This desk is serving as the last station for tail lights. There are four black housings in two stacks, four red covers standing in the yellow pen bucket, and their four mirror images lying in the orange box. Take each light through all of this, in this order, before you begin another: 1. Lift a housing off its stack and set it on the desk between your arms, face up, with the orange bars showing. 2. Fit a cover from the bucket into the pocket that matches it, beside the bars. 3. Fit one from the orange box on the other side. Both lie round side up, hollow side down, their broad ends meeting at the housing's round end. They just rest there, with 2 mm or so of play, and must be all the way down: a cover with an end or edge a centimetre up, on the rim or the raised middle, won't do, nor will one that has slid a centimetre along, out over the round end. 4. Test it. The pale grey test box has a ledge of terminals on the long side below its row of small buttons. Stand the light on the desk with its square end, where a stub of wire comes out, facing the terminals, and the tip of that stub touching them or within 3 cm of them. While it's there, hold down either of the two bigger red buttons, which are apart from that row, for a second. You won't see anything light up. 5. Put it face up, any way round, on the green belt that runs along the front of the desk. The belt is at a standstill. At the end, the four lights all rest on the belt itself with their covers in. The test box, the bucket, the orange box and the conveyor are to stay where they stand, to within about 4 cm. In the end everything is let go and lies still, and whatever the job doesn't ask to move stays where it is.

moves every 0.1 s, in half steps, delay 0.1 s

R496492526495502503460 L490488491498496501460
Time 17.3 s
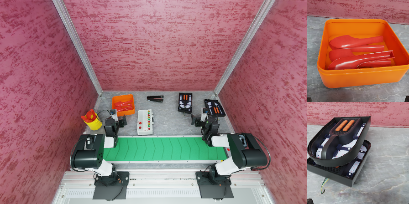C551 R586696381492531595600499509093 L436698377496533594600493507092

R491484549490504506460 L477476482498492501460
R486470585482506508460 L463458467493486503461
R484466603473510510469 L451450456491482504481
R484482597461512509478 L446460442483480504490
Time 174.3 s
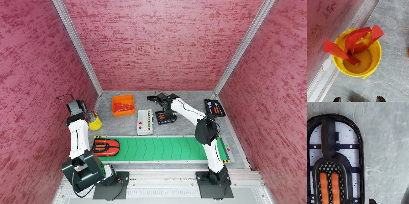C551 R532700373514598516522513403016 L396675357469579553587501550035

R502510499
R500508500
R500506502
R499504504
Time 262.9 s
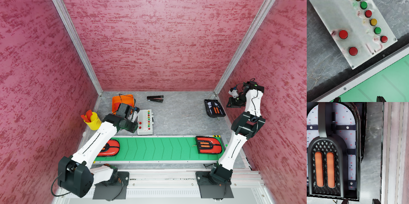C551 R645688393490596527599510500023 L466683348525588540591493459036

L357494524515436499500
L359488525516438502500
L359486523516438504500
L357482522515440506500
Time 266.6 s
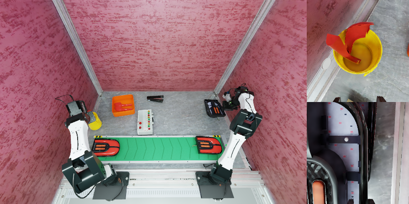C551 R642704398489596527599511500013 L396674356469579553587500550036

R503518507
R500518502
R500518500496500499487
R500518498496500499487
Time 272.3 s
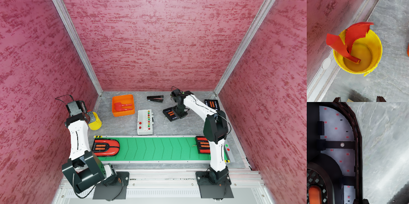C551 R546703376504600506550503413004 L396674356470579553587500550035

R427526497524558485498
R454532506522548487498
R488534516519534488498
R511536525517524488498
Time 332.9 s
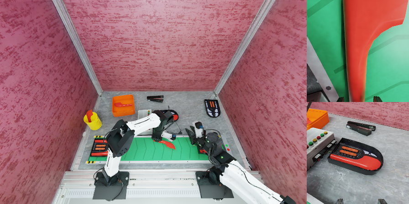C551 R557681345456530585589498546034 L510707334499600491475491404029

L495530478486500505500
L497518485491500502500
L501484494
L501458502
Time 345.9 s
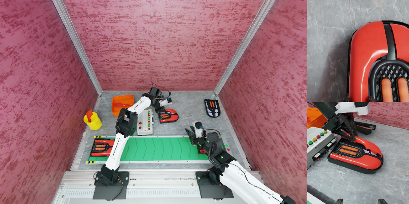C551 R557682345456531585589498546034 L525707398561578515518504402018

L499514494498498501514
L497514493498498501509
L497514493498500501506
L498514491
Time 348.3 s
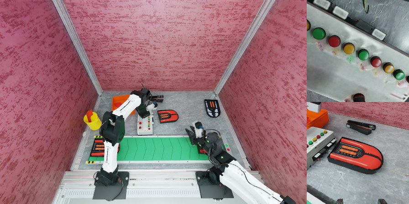C551 R557682345456531585589498546034 L484696372507600504553499415000

L454482469492490515500
L472486481494494509500
L477486484497496505500
L478486487497496505500
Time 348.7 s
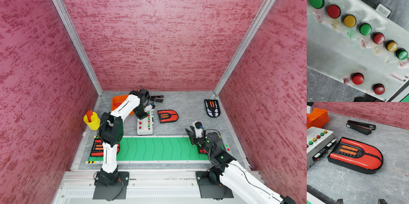C551 R557682345456531585589498546034 L480696370502600502555500416000

L480484489497496503500
L484486490
L491488494
L497492497
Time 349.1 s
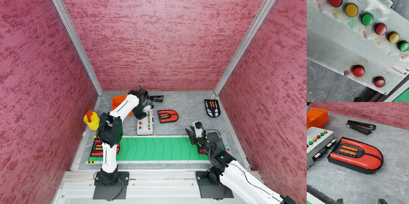C551 R557682345456531585589498546034 L478695368500600501556500417000

hold
hold
hold
L501500502
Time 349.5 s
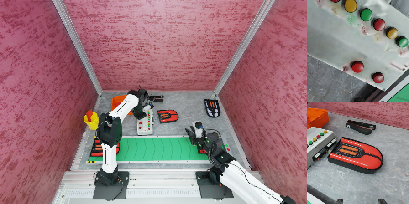C551 R557682345456531585589498546034 L478694368500600500556500417000

L501500502
L501500502
L501500502
L503500503
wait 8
L501520502
L501540504
L500540502
L499550496
L499548498
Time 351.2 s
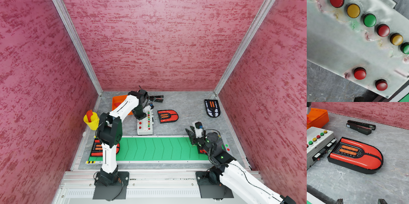C551 R557682345456531585589498546034 L478697369501600502556501417000

L499548496
L497546495
L499544494
L498542491493502503500
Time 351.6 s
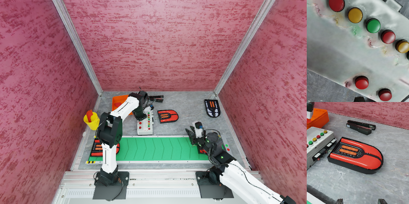C551 R557682345456531585589498546034 L478700370501600503556502417000

L496542491493502503500
L496542491493502503500
L496542489491502504500
L494542488491502504500
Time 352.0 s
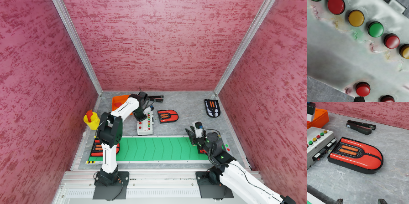C551 R557682345456531585589498546034 L479703370502600504556503418000

L494544488491502504500
L495544486491502504500
L495540486491502504500
L495536486491502504500
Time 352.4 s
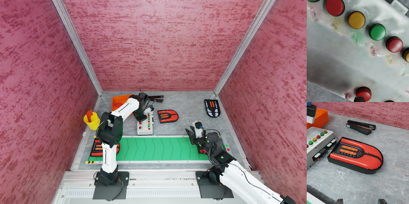C551 R557682345456531585589498546034 L479704370502600505556503418000

L495534486491502504500
L493532484491502504500
L493532484489502504500
L493528486491502504500
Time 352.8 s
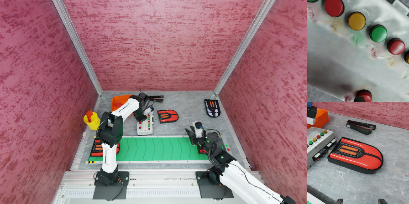C551 R557682345456531585589498546034 L478706370501600503556502417000

L498516491493502503500
L498512491
L498510491
L496512493
L496512493
L498512491
L498512491
L498512491
L496512493
L496512493
L496512491
L498512491
L498512491
L496512491
R496494509496494489516 L497486493
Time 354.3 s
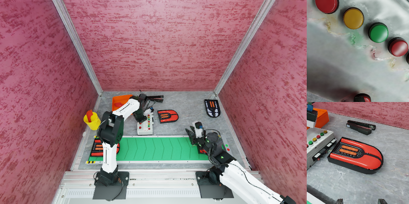C551 R557682345456531585589498546034 L478707370501600503556502417000

R490488518493490476516 L497460493
R483484531488482462509 L527438506500510492540
R479494536483474451500 L555424521505520479540
R479508546477464441500 L593444542513534464526
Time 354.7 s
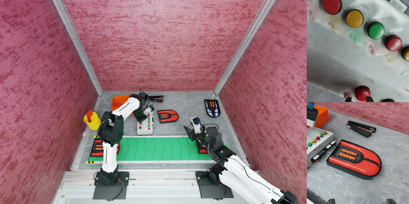C551 R555676350456536583586490550050 L479703371502600502555501417027

R478516552472454434500 L622472549515544454500
R476528560466444433500 L635512548516550450500
R476542560462436436500 L640532553521550447500
R482554559460426443500 L620532549522544452500
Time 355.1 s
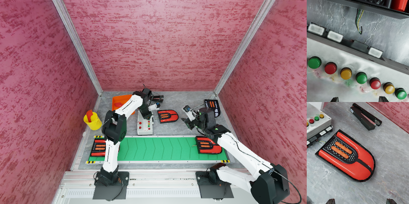C551 R551673367457561567567472568050 L496703378524597505537495407040

R489570557457420449500 L603524544525538456500
R496590551454416460500 L571508529520526468500
R501600541451414472500 L547496517513518478500
R508612529452414487500 L532486512509512486500
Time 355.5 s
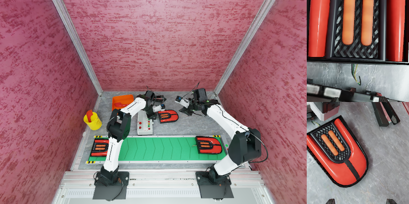C551 R550679384456578545538471588050 L505708382537593507525498403040

R514618518451416499500 L523484507507508489500
R519622498454422512500 L521484505506506491500
R522620485456426523500 L519486505504506491500
R519602463459440527500 L516488504504504493500
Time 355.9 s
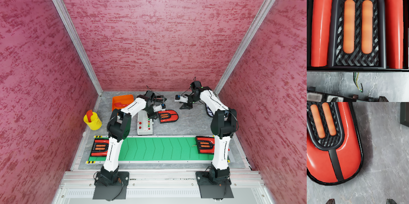C551 R555698399448584513499485599050 L508708383541591508522499402040

R513584454465450529500 L510490502503504495500
R500548440468466523500 L505490503
R489520440473478518500 L503492503
R486504445476488515500 L501494502
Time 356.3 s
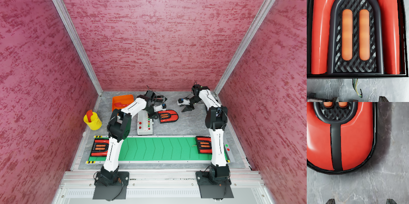C551 R558708400441581498483490598050 L509707383543590508520499402040

R487504450477494511500 L501494502
R488506456477496509500 L500494502
R489506458477496509500 L500494502
R493508461478498507500 L500494502
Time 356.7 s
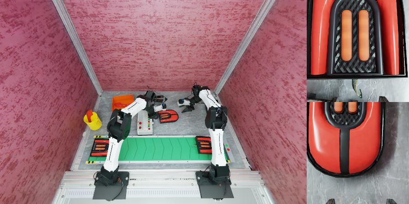C551 R557708398439579494479491597050 L509707383543590508520499402040

R495510468483500504500 L500494502
R497510479487500501500 L500494502
R499510485490500500500 L500494502
R502506492 L500494502
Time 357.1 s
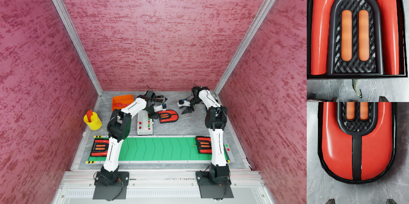C551 R556708394437577488479498598050 L509707383543590508520499402040

R502506499 L500494502
L500496502
R501494506 L500496502
R501494504
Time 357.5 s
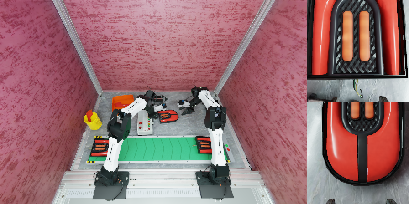C551 R556709393437576486479500598050 L509707383543590509520500402040

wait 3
R498520501 L502514500
R494540501 L503530503
R494556501 L507542504
R493558503 L506554499
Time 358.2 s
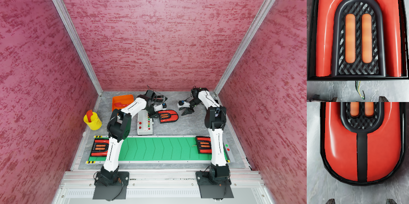C551 R557713392437576485479502598050 L510706385544589511520502402040

R494542509506502499500 L503558495495500503500
R492536508506502499500 L502562490491500504500
R492532508 L502560490490500506500
R492528508 L500558490490500506500
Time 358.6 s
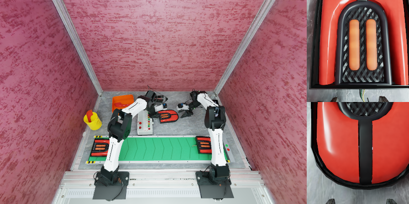C551 R556719392437576486479501598050 L511709385545589512520503402040

R492520506 L500550490491500504500
R489516504 L498542491493500504500
R484516498 L496540491493498504500
R484512498 L496540491493498504500
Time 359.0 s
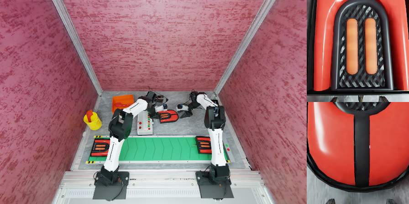C551 R555721393437577487479499598050 L511710385545589511519503402040

R482510498 L496540491493498504500
R480504499 L496538491493500504500
R484504498 L496538491493500504500
R488500499 L496538491493500504500
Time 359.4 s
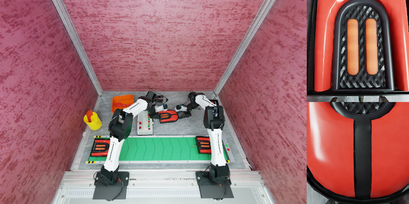C551 R553723392437577487479500598050 L512710385545589511519503402040

R493496503 L496536491493498504500
R495496503 L497532493495500505500
R495496503 L496524493495500503500
R495496503 L498492500
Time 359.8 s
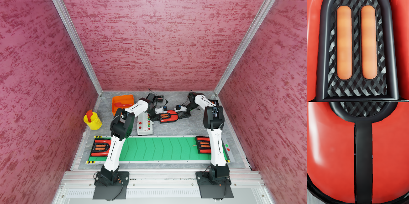C551 R553723392437577487479500598050 L511716384543590508519500402040

R496496501 L496486501
R496496501 L496486501
R496496501 L496486501
R496496501 L498486501
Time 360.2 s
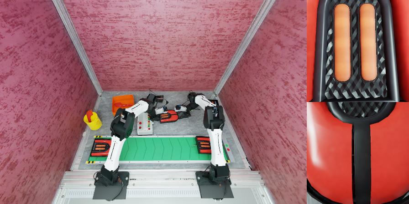C551 R553723392437576487480500598050 L511717384543590508518500402040

R498496501 L498486500
R498496501 L500486500
R498496501 L500486500
R498496501 L500488500
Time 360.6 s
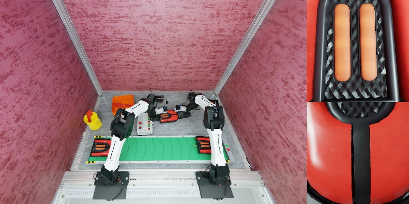C551 R553723392437577488481500598050 L511717384543590508518500402040

R498496501 L500488500
L500488498
L500488498
L502490500
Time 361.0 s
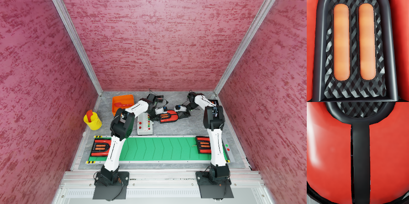C551 R552723392437577488480499598050 L511716383542590507519499402040

L503492503
L503494505
L503496505
L503496505
L503496505
L503496505
L503496505
L503496503
R493496496499500504500 L511492505
R485492494499500506500 L519490506503502495500
R475488492498498510500 L526486510506504491500
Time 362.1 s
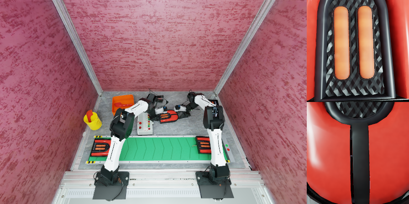C551 R552723393437577488480499598050 L511715383543590508519500402040

R468480488496498516500 L533486508507504487500
R460468487496498518500 L542472512510506484500
R454454485497498522500 L550460514511508480500
R454438485497498522500 L548444513513508480500
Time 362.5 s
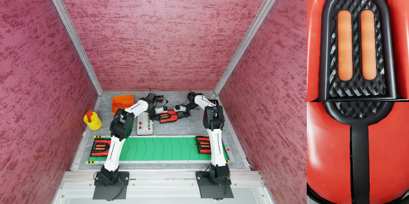C551 R552723393437577488480499598050 L511715383543590508520499402040

R455422483497498522500 L549428511513510480500
R455400481495498521500 L547406509513510480500
R456382479495498521500 L548386507513510480500
R457372474495498521500 L547376501513510480500
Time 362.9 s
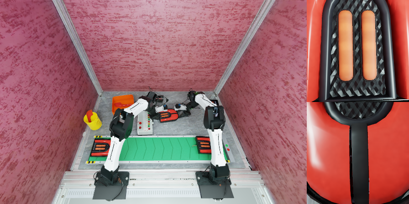C551 R552716393437577489480498598050 L511708384543590508520499402040

R458370468495498521500 L548376495513510480500
R458386461491498521500 L547396491510510482500
R458406459489496520500 L548414489508510483500
R460434462487496520500 L547444492508510483500
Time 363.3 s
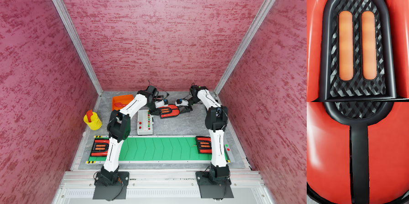C551 R552703393437577491480495598050 L511695383544589510520501402040

R459454466487496520500 L548464495508510483500
R458464470489496520500 L548474499508510483500
R459466474491496521500 L549474503508510483500
R458466476491498521500 L548474505510510482500
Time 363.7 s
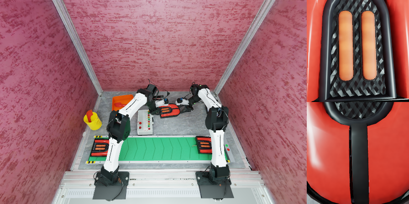C551 R552700391437577490480497598050 L511692382543590508520500402040

R458466478493498521500 L550474506510510482500
R459466480493498521500 L550476507510510482500
R459466480493498521500 L548476507510510482500
R452466470493498521500 L537474498510510482500
R444464460493498521500 L529474492510510482500
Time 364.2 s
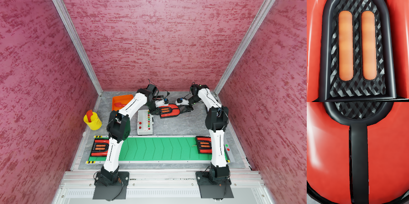C551 R552700391437577489480498598050 L511692382543590508520499402040

R433464445495500521500 L515474479510512482500
R423464441497500522500 L504474474512512482500
R413466434499502522500 L493476470514514483500
R406464437501502523500 L486478470515514481500
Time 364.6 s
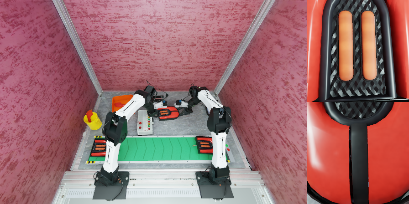C551 R548699383438577488481500598050 L507690374543590505519497402040

R404466435503502523500 L481480469515514481500
R404466436503502523500 L481480469517514481500
R404468435503502523500 L481482469517514481500
R406468437503504523500 L481484469517516481500
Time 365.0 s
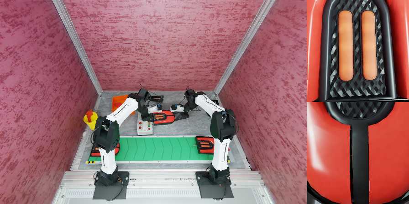C551 R537697370437577489483500599050 L497688363543590504516496401040

R406470437503504523500 L481488469515516481500
R408470437505502524500 L481490469515516481500
R406472437505502522500 L480492464513514480500
R406474437505502522500 L478494462511514480500
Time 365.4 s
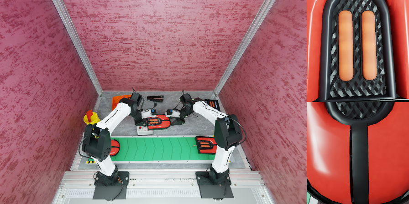C551 R529696360436576491486500599050 L488688354543590503512498401040

R405474439507502522500 L478496462510514482500
R405474441507502522500 L478498464508514481500
R405476443509502523500 L476500462508514481500
R402474446511502523500 L475504457507514479500
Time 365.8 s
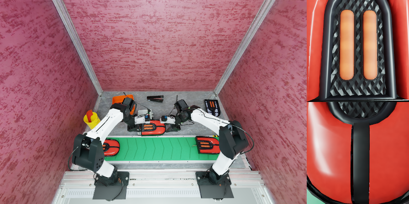C551 R519696346436577492490501599050 L477688344542591503509499400040

R399474450511502525500 L476506453507514479500
R397470456514504528500 L477506449505514481500
R397466459516504530500 L477506447503514480500
R394460463517506533500 L478508444501514480500
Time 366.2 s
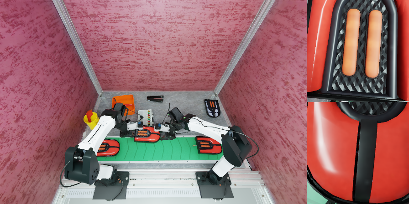C551 R511699333438578491491504600050 L468689335542591504506502400040

R391454473519508533500 L479512440497514479500
R392450481520510536500 L481514434494514480500
R397456494522510538500 L488524438492512480500
R402464506523510540500 L496532439490512479500
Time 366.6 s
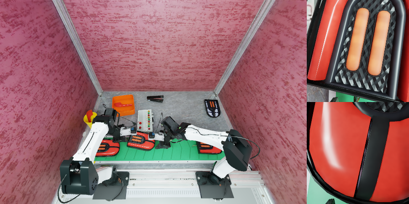C551 R504701322440579491493506600050 L460690329542590506504505400040

R412472525523508540500 L509542453489510479500
R419480539525508541500 L516548465488508481500
R425482550525506541500 L522548476490506481500
R426484553525504541500 L523544483490504481500
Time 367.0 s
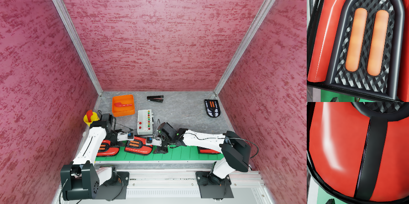C551 R501706317439579493496506600050 L457697324544590504501504400040

R427478549524502538500 L524536487490502481500
R429472547524502538500 L524532487490502481500
R438474545523502534500 L520526484490502483500
R445476543522502530500 L516522483489500487500
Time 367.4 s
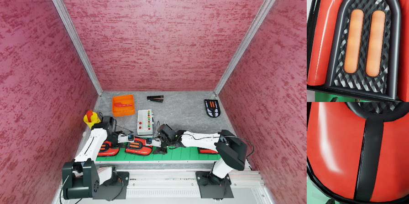C551 R500711318439579494497505600050 L457701324544590505500505400040

R460486540517504523500 L510518482488500491500
R472500539515506514500 L502520482486498497500
R481504537514506511500 L496520483488498499500
R491508537513508507500 L490520483487498501500
R498498536512508509500 L483510484487498501500
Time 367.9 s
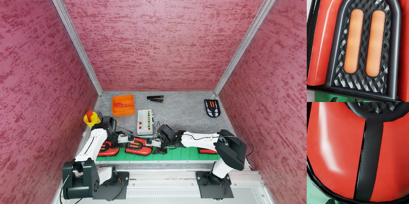C551 R500711318439579494497505600050 L457702324544590505499506400040

R506488536513508507500 L479504483487500501500
R515460534513508507500 L480484481485500501500
R521436534513508507500 L481466477485502501500
R523428532511508507500 L486460474484502500500
